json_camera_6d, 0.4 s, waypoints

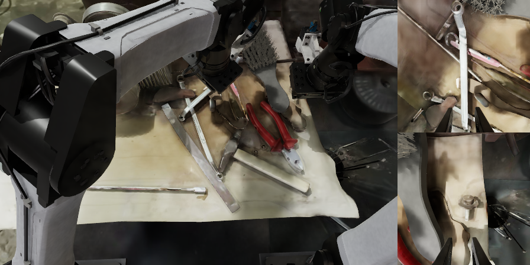R 229 -86 626, -4 25 97, 100 -2 5, 25. L 27 -115 609, 1 17 99, 70 70 -13, 29. Camera 569, 2 -44 -90
{"right": {"position": [0.229, -0.086, 0.626], "rotation": [-0.037, -0.968, 0.247, 0.998, -0.024, 0.053], "gripper": 0.025}, "left": {"position": [0.027, -0.115, 0.609], "rotation": [0.715, -0.690, 0.108, 0.699, 0.704, -0.126], "gripper": 0.029}}

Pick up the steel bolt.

{"right": {"position": [0.237, -0.095, 0.663], "rotation": [0.020, -0.980, 0.196, 1.000, 0.020, 0.000], "gripper": 0.026}, "left": {"position": [0.044, -0.126, 0.654], "rotation": [0.686, -0.704, 0.185, 0.727, 0.672, -0.138], "gripper": 0.028}}
